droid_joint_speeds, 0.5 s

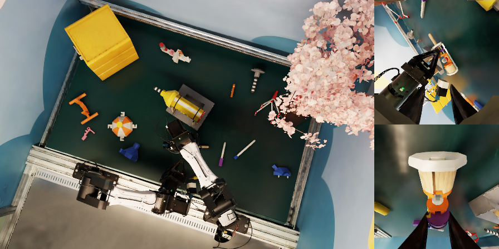R joints 48 115 84 -66 13 -57, 261 -72 44, 9 -21 -97, 96 28 3, 35. L joints -87 106 67 -40 -60 36, 164 -34 107, 87 -4 -48, -42 44 -80, 49. Camera 173 -67 1404, 12 4 -99, 30 -95 0

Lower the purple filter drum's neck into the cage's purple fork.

[-0.01, -0.01, -0.01, 0.01, 0.00, -0.01, 1.00, 0.00, 0.00, 0.00, 0.00, 0.00, 0.00, 0.45]
